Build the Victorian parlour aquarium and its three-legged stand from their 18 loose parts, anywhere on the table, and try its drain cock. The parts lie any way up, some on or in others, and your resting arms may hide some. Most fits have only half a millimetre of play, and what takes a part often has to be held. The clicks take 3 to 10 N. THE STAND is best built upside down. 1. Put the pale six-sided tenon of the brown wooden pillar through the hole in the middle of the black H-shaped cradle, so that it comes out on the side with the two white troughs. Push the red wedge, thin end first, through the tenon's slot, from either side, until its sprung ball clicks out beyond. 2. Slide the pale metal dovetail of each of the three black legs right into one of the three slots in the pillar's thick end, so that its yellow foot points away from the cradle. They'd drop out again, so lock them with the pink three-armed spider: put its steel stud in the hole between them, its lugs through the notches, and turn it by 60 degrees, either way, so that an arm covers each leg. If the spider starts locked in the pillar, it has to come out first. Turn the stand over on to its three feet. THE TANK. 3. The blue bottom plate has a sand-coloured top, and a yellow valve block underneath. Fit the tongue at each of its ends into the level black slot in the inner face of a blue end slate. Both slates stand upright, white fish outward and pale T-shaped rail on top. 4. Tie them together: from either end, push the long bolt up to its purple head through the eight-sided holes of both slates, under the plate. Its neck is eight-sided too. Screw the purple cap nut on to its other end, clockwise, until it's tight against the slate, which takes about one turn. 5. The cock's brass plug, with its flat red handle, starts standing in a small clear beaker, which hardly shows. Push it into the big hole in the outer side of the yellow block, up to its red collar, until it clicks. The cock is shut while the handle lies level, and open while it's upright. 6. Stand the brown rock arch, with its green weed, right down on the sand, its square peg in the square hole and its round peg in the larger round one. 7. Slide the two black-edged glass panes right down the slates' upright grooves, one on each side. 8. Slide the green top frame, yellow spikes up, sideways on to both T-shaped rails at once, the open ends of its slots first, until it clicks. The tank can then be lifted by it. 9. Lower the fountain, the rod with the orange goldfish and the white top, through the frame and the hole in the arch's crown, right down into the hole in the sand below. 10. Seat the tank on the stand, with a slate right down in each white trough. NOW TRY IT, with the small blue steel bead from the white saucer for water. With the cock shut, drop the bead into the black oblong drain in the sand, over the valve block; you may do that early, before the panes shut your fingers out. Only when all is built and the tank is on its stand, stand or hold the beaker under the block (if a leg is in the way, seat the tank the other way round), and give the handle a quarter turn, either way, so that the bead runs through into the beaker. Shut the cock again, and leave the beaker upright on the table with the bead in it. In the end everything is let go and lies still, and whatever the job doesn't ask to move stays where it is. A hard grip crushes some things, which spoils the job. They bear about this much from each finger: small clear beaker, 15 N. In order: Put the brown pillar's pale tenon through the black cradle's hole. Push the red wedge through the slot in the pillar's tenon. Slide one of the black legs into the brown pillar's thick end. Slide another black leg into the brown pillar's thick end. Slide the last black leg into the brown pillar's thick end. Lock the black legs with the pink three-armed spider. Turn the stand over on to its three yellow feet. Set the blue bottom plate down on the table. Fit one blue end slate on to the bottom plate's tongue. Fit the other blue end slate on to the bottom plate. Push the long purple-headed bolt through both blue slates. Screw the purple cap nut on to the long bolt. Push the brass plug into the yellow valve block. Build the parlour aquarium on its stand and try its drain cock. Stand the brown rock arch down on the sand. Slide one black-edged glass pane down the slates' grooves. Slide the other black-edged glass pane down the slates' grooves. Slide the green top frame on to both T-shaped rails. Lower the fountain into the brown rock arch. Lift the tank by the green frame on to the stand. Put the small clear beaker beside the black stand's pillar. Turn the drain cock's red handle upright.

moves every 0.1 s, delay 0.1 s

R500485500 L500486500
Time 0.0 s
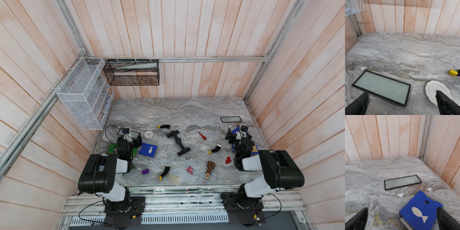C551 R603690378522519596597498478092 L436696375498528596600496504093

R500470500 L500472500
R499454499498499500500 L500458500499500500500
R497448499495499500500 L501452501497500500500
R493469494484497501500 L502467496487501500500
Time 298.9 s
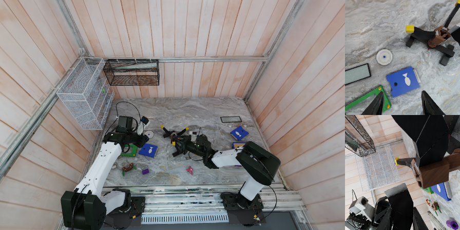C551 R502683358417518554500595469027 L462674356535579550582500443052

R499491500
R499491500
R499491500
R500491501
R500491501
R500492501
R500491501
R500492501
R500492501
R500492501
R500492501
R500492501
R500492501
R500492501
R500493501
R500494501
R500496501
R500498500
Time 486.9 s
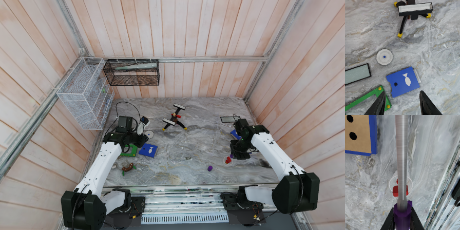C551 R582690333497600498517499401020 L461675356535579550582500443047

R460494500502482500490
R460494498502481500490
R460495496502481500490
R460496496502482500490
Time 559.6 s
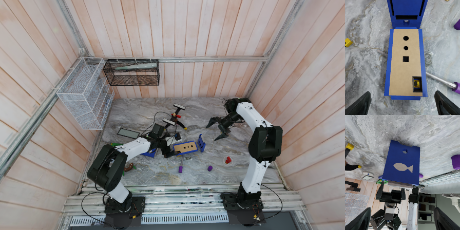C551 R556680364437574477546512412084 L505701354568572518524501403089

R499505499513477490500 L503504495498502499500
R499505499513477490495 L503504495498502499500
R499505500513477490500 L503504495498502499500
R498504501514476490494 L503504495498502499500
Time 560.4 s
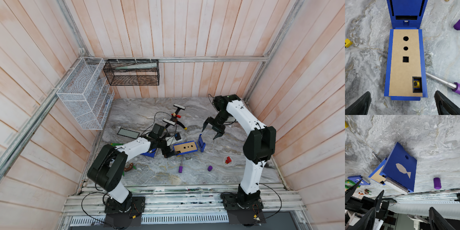C551 R552681361465590475584519449071 L505702354568571517524501403089

R498500504515475491500 L501502496
R498499506515475491495 L501502497
R498497507516475491500 L500501498
R498496508516476491495 L500501498
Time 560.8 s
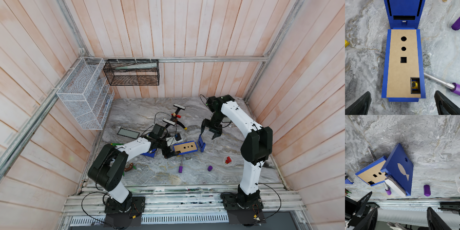C551 R550682360479595478595515473065 L506702353568571516523500403089

R497496508516476491500 L500502498
R496494509517475492494 L500502498
R496492509518475492500 L500502498
R496492510518475492494 L500502498
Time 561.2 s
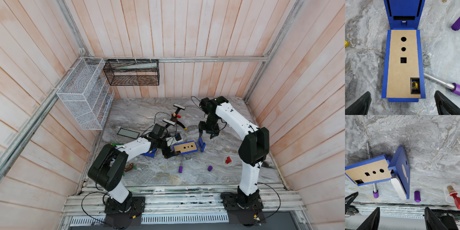C551 R547683359492598484600508498058 L506702353569571516523500403089

R497493509518475492500 L500502498
R500498508514482494500 L500502498
R502502508511488497500 L499501499
R503503510508494499500
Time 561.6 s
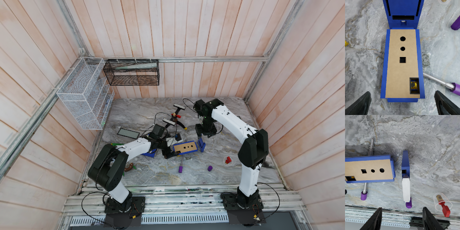C551 R546684359500600492598501519054 L506702353569571516523500403089

R502503510508496500500
R501501510507497500500
R500502509507497500500
R500500509507498501500
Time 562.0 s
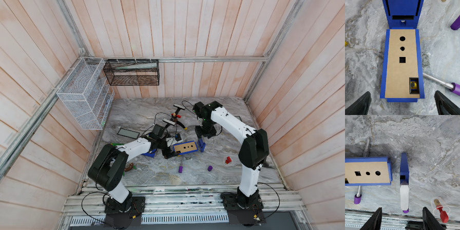C551 R546687360502600494598500521054 L506702353569571516522500403089

R500498507506498501500
R500495507506498501500
R499492507506498502500
R500492507506499501500
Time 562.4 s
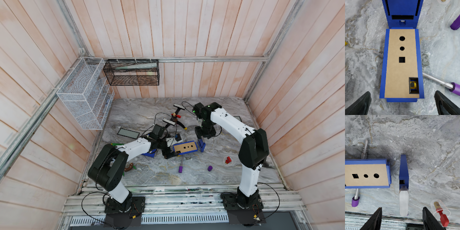C551 R546689360502600495598499522054 L506702352569571515522500403089

R500492506506499501500
R500492505505499501500
R500492505505499501500
R500492505505499501500
R500492505505499501500
R500492505505499501500
R500492505505499501500
R500493505504499501500
R500495503503499501500
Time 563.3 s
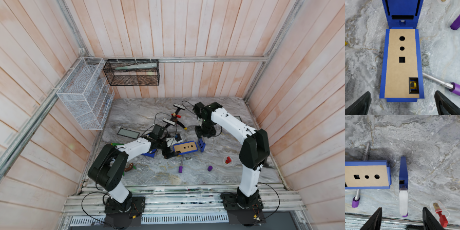C551 R547687361501600498598499522054 L506702352569571515522500403089

R500498502
hold
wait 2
R500505501
R500509501501501500500
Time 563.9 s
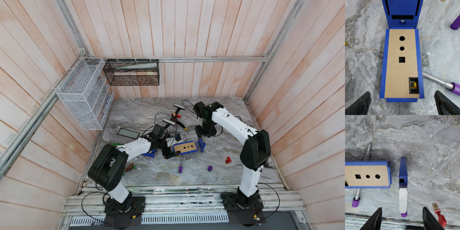C551 R547687361501600499597499523054 L506702352569571515522500403089

R501511501
R500510502
R499508503
R499508503
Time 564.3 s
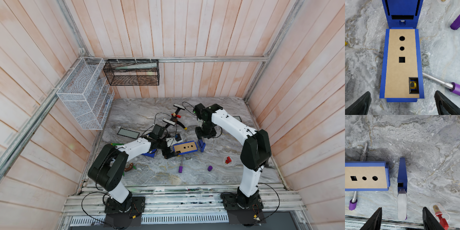C551 R547690361502600499597499523054 L506702352569571515522500403089

R500508503
R500508502
R500505502
R500502502
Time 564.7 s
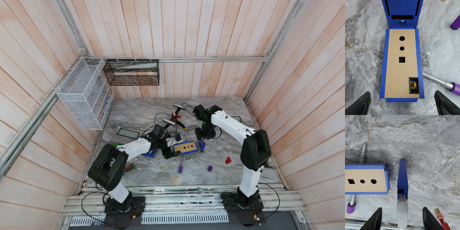C551 R547693361502600499597499523054 L506702352569571515522500403089

R500500502
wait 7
R500503501
R500506501
R500508500
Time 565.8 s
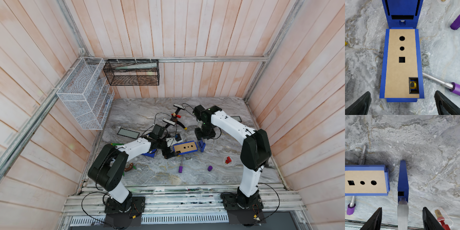C551 R547693361501600500597499523054 L506702352569571515522500403089

R500510499
R500510500
R500510501
R500507501
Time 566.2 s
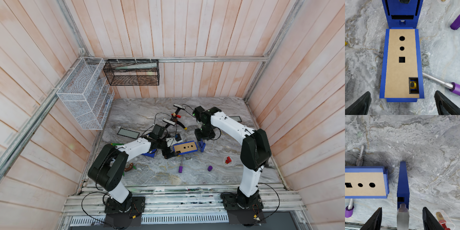C551 R547695361501600500597499523054 L506702352569571515522500403089

R500505500
R500504500
R500504499
R500504499
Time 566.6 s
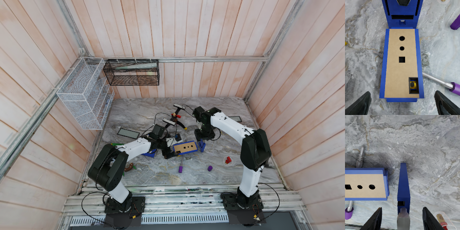C551 R546696362501600500597499523054 L506702352569571515522500403089

R500503499
R501503499
R501503499
R501503499
R500503499
R500503499
R501503499
R501503499
R501503499
R500503499
R501503499
R501503499
R501503499
R500503499
R500503499
R500503499
R500503499
R500503499
R500502500
R501502500
R500502500
hold
R500502500
R501502500
R500502500
R500502500
R500502500
hold
R500502500
R500502500
R500502500499500499460
R500502500500500499460
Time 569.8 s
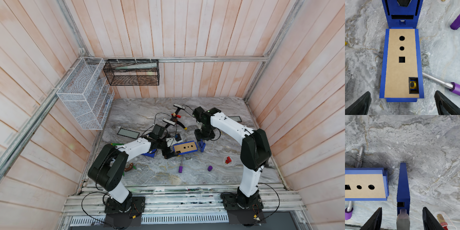C551 R547696361501600500597499523036 L506702352569571515522500402089

R500502500500500499464
R500502500499501499484
R500502500499501500489
R500502500499501500489
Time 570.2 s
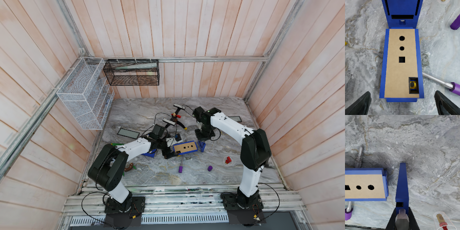C551 R547696362501600500598499522012 L506702352569571515522500402089

R500502500499501500489
R500502500
hold
hold
R499502499
R499502499
R499502499
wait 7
R499500500500499500490
R499498500500498500490
R499498500
R499498501
R499498501
R499498501
R499498501
R499498501
R500498501
hold
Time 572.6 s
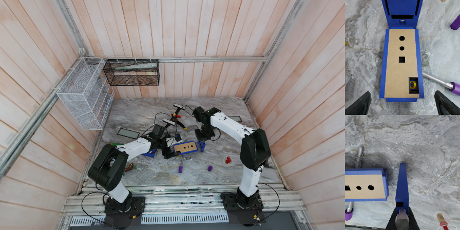C551 R547696362501600500598499522012 L506702352569571515522500402089

hold
hold
hold
hold
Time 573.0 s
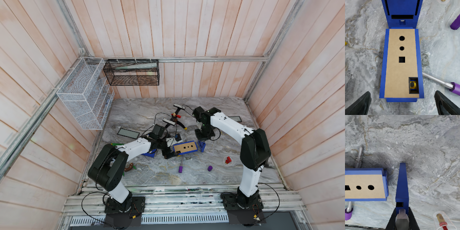C551 R547696362501600500597499522012 L506702352569571515522500402089

hold
L507506503
L513511505
L514512506
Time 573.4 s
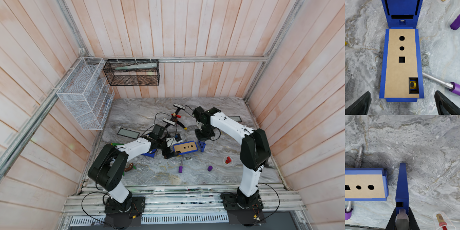C551 R547696362501600500597499523012 L506703352569571515522499402089

L515512508
L514508511
L514507512502498500500
L512504512503498500500
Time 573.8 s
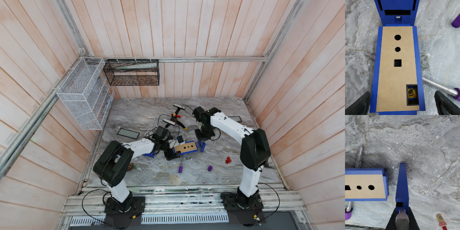C551 R547696362501600500597499523012 L510708352568572512520497402089

L511502512503498500500
L511501513503498499500
L512502513503498499500
L512503513503497499500
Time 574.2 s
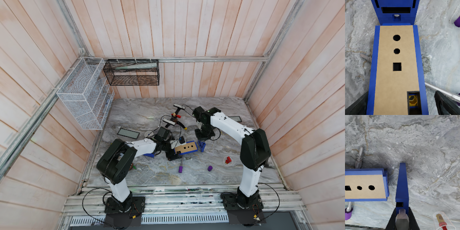C551 R547696362501600500597499523012 L511710352568572512520497402089

L511502512503497499500
L509499512504497499500
L507498512504498500500
L506497512503498500500
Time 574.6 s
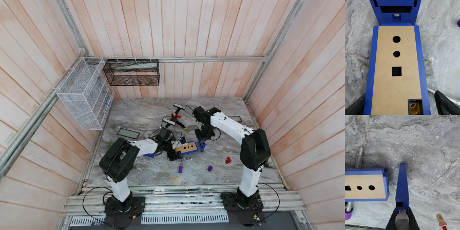C551 R547696362501600500597499523012 L513711352568572512520497402089

L505498511503498500500
L505498510503498500500
L504499509502498500500
L504499509502498500500
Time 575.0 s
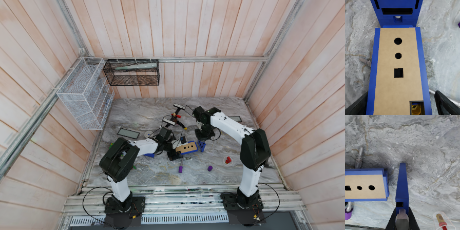C551 R547696362501600500597499523012 L513711353569572513520498402089

L504499509502498500500
L504499509502498500500
L504499509502498500500
L504498508502498500500
L503498506
L502498504
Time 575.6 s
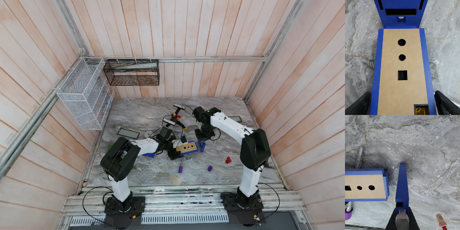C551 R547696362501600500597499523012 L514711355568572514521499402089

L501499502
L501499502
L501499502
L501499502
L502499502
L501499501
L501499502
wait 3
L501499501501500500472
L501500501501500500472
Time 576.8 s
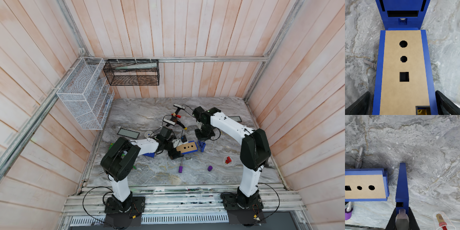C551 R547696362501600500597499523012 L514711355568572515522499402076

L501500501501500500484
L501500501501500500487
L500500500501500500487
L500500501501500500487
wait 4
L501494500
L501487500
L503484501
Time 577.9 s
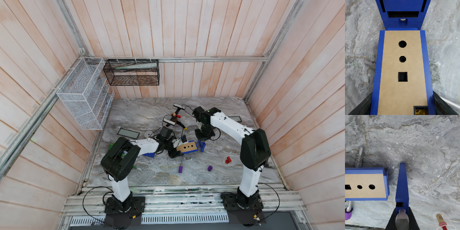C551 R547696362501600500597499523012 L514711355568572515522500402074

L506481502
L505482502
L504484501
L502487500
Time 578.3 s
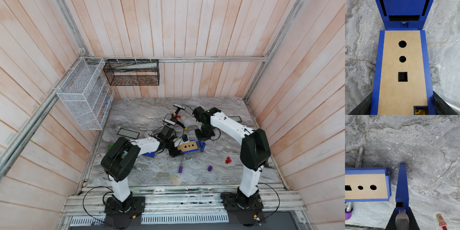C551 R547696362501600500597499523012 L515709356567573515522500402074

L502487499
L502487499
L503487500
L503486500
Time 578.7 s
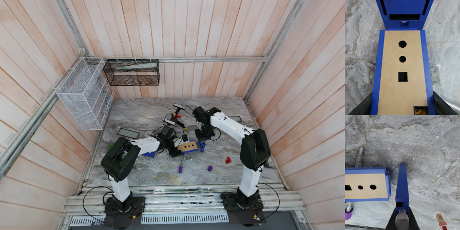C551 R547696362501600500597499523012 L515709356566574515522500403074

L503486500
L503486500
L503486500
L503486500
L503486500501500497490
L503487500501500497490
L503491500
L502495499
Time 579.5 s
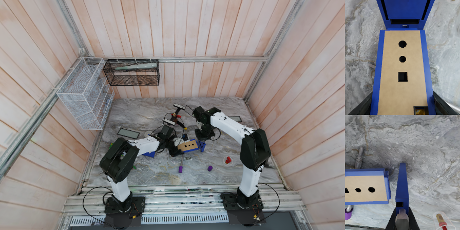C551 R547696362501600500597499523012 L515707356567573516523500403074

L502496499
L502496499
L502496499
L502496499
L502496499
L502496500
L502496499
L501496500
L501497499
L501497499
L501497499
L501498499
L501498499
L501498499
L501498499
L501498499
L501498499
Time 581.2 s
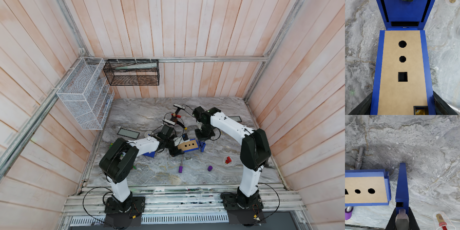C551 R547696362501600500597499523012 L516707356567572516523500403074

hold
hold
hold
hold
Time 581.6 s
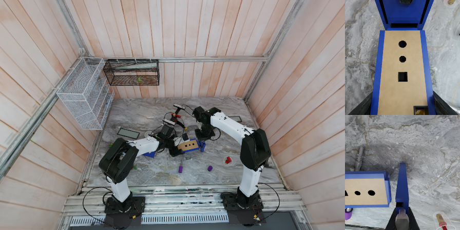C551 R547696362501600500597499523012 L516706355568572515522500403074

hold
L501504500499501500490
L503506500
L503507500499501499490
L505509501
L508510501
L510510502
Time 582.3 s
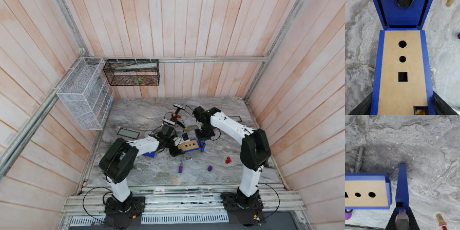C551 R547696362501600500597499523012 L517705355569571515522499402074

L511510503
L507510504
L504511504
L501512503
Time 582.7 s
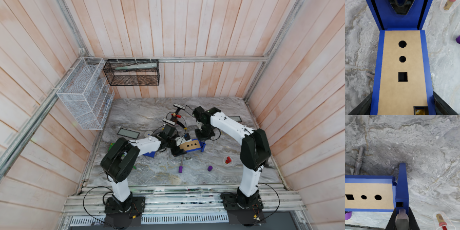C551 R547696362501600500597499523012 L519705355570570514521499402074

L501512503
L501512503
L501512503
L501512503
L501512503
L500510502
L500506502
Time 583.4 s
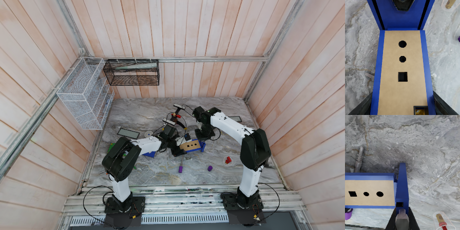C551 R547696362501600500597499523012 L519708355569571513521498402074

L500501502
hold
hold
hold
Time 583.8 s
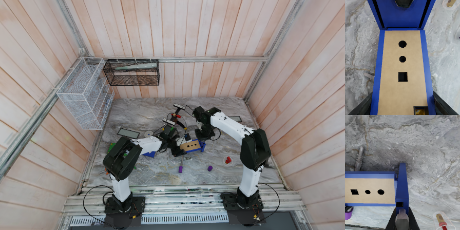C551 R547696362501600500597499523012 L519708356569571514521498402074

hold
hold
hold
hold
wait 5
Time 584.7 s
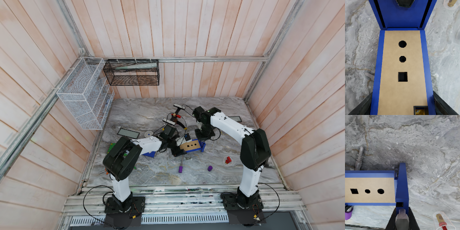C551 R547696362501600500597499523012 L519708356569571514522499402074

hold
L502501500
L504501501
L506500501
L507499502
L505499502
L503499502
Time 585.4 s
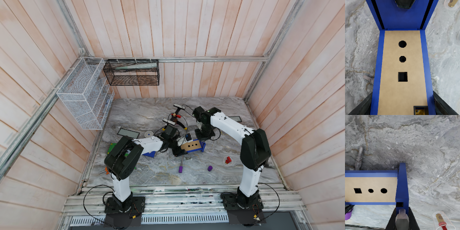C551 R547696362502600500597498523012 L521708356569571514521499402074

L502499501
hold
hold
hold
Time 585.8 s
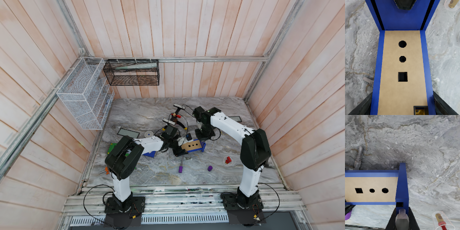C551 R547696362502600500597498523012 L522708356569571514521498402074

hold
R500500500 L500500500
R501500499
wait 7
R500501498
R500501498
R500501498
R500501498
R500501498
R500502498
R499501499 L499501499500500500519
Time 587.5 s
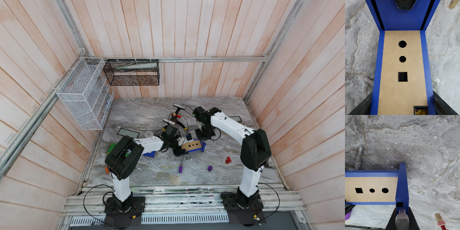C551 R547695362502600501597498523012 L522708356569571514521499402074

R497501499 L499501499500500500519
R497501499 L499501499499500500515
R498501500 L497504497
R498501500 L497505496498500502500
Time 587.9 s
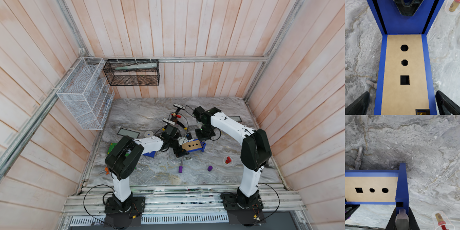C551 R547695362502600501597498523012 L522707357570570516522500402092

R498501500 L497505496498500502500
R498501500 L496505496498500502500
R498501500 L496505496498500502500
R498501500 L496505495498500502500
R498501500 L496506495497500503500
R498500500 L496506495497500503500
R498501500 L495506495497500503500
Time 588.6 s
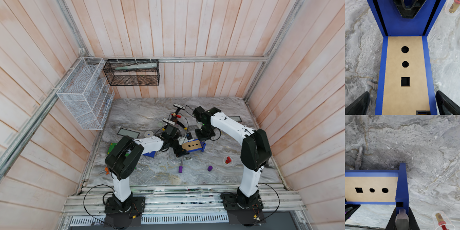C551 R547695362502600501597498523012 L523707358571569516522500402092

L495506495497500503500
L495506495497500503500
L495506495497500503500
L495506495497500503500
L494504495497500503500
L493501496498500502500
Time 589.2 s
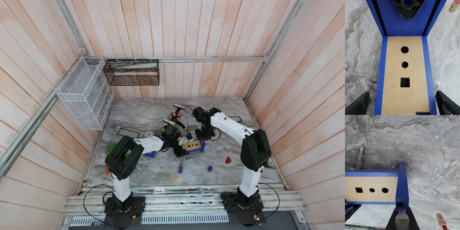C551 R547695361502600501597498523012 L522707357570570515522500402092

L493498497
L493494498
L492491497
L491488497
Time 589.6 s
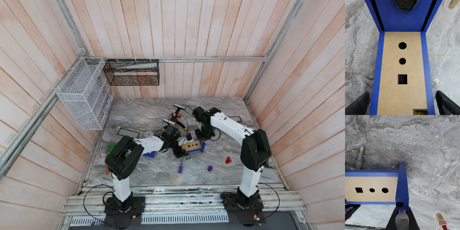C551 R547695361502600501597498523012 L522708356569571514522498402092

L490485497
L488485497
L486485496
L485484495
